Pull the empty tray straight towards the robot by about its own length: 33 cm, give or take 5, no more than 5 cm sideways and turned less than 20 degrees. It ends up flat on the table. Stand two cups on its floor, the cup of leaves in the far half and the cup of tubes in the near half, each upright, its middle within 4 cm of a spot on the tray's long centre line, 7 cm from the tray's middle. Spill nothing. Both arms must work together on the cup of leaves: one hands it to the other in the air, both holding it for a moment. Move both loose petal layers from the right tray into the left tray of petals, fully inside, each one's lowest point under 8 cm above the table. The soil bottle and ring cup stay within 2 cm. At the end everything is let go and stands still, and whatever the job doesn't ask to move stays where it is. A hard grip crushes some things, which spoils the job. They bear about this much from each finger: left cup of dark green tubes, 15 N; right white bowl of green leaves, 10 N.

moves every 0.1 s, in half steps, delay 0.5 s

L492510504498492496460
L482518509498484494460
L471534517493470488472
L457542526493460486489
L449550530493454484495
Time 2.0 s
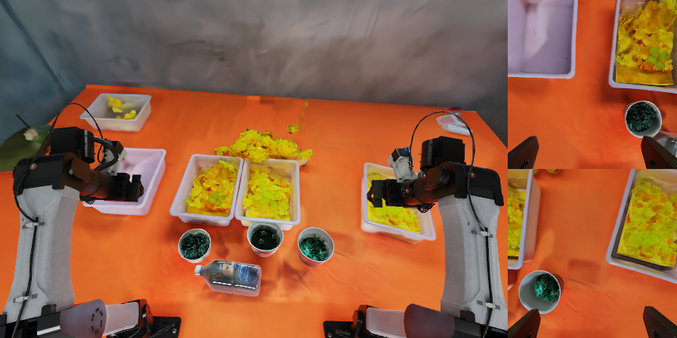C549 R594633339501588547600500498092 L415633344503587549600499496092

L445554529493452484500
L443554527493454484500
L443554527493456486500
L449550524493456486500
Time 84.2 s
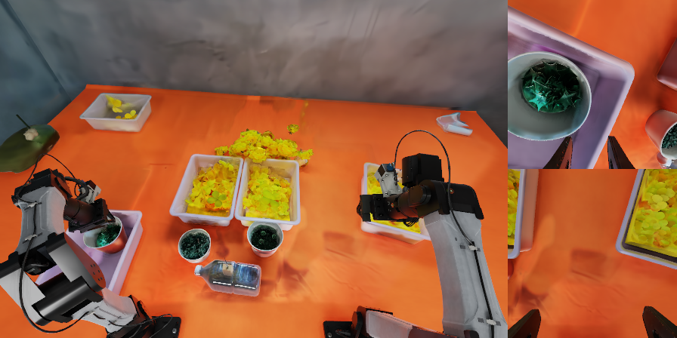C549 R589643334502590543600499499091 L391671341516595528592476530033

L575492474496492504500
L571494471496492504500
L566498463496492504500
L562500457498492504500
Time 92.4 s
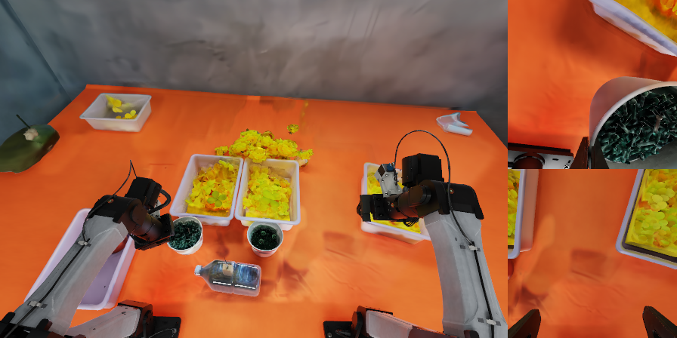C549 R589643334502590543600499499092 L439669325515597520593479530005

hold
hold
L478496511
L457494520
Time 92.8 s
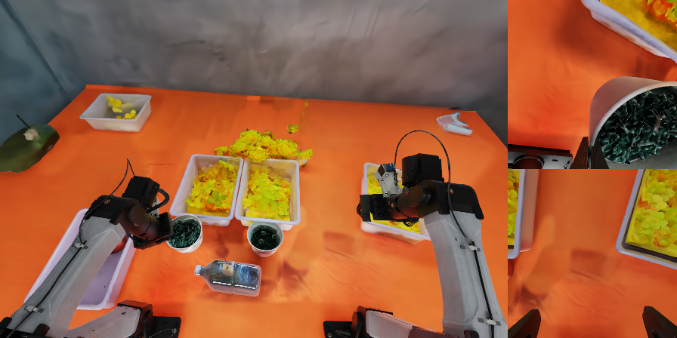C549 R589643334502590543600499499092 L439668326516596522593478530005

L439492531
L435496531498506502500
L431498529496508500500
L431496525498508500500
L429498521498510500500
L429498517498510500500
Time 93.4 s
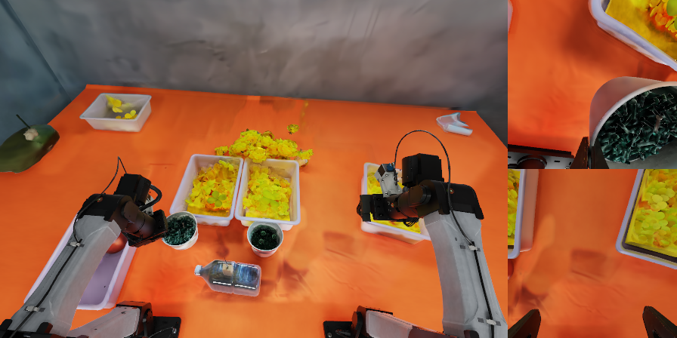C549 R589643334502590543600499499092 L434666328516596524592477533005

L426500511498510500500
L426500505500510500500
L428502495500510498500
L427502489500510498500
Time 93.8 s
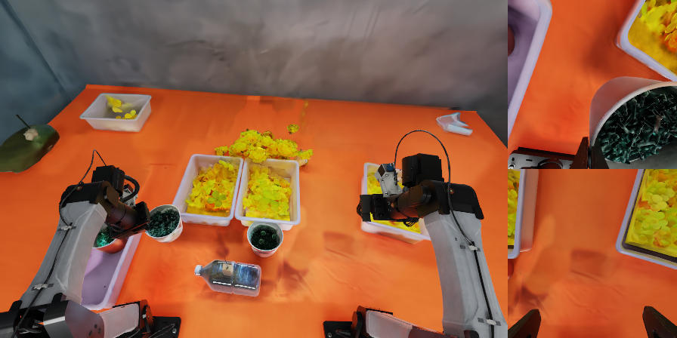C549 R589643334502590543600499499092 L421664332515596523591478536005

L429504483498510498500
L431506477500510498500
L434508469500508498500
L436508465500508498500
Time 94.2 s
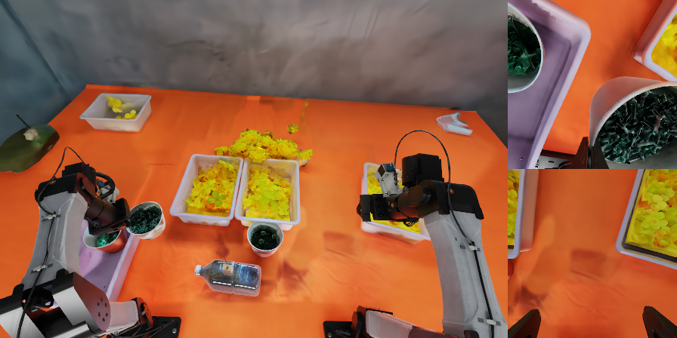C549 R589643334502590543600499499092 L407663333514596523591478537005

L442508461500510498500
L444510457500510498500
L446512452500510498500
L444512453500508498500
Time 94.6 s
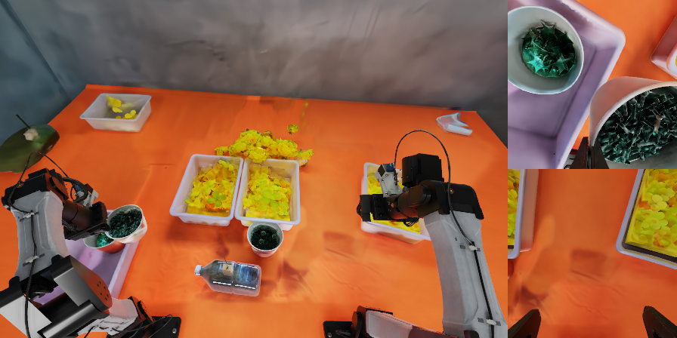C549 R589643334502590543600499499092 L394662329513596523590479537005

L444512451500508496500
L444512451500508496500
L444516453502510496500
L446520452502510498500
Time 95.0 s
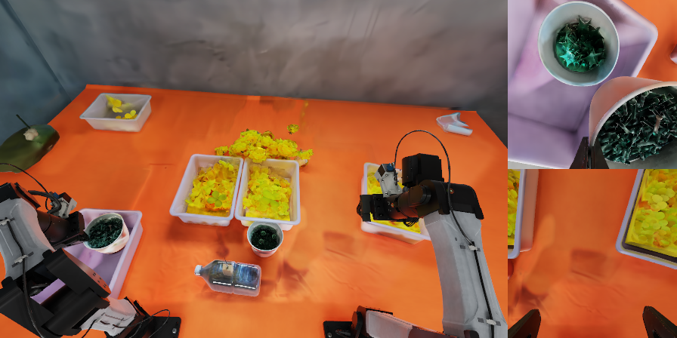C549 R589643334502590543600499499092 L383662321512596523590479538005

L452536456502508496500
L458550460500508496500
L475572477500508496500
L490590490500508494500
